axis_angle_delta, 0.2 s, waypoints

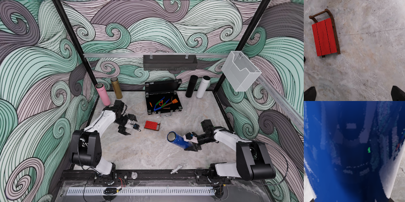R 177 -160 75, -3 79 -62, 100 4 0, 65. L 282 191 117, 8 -48 -88, -86 40 -30, 95. Camera -131 56 876, 65 0 -76, 0 -100 -1

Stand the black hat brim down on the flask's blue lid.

right gripper: 5.0
left position: 1.3 3.3 -1.4; rotation: 0.00 0.64 0.77 11.0; gripper: 9.6
